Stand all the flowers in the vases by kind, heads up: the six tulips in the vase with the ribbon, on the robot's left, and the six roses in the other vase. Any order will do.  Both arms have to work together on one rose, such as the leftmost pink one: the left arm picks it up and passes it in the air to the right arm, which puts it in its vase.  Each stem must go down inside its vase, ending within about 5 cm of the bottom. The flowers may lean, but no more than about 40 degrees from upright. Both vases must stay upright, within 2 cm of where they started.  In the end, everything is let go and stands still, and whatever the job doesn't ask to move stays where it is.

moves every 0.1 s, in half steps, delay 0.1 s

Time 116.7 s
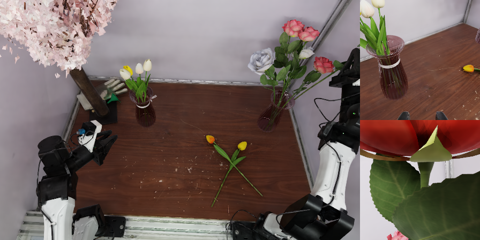C558 R622601375510453588599505491004 L445668343559525576579500439025

R499542542502504515497
R505570544499504514497
R512590540497504511497
R512598532497502506497
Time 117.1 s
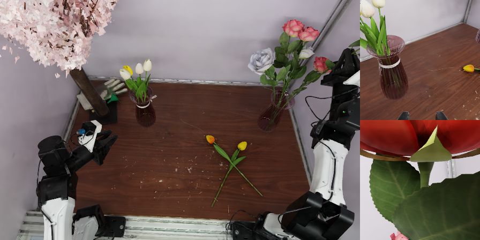C558 R620607380513454588599510491004 L445668343559525576579500439025

R508592525
R503564517504498500497
R499558522503494501497
R499558526500490500497
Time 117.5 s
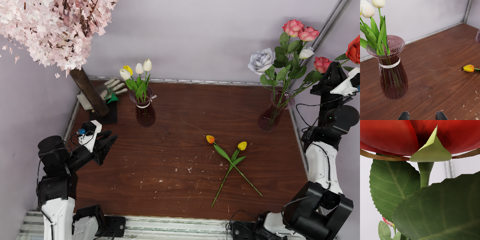C558 R622622384515458589599513490004 L445668343559525576579500439025

R497558527498488501497
R496572540492484502497
R498576548489480502497
R498572548489480502497
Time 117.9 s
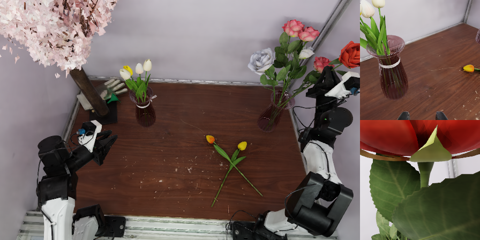C558 R623630388512460591599514493004 L445668343559525576579500439025

R497578550486478504497
R495574550486476504497
R493560544488476503497
R496564544489474504497
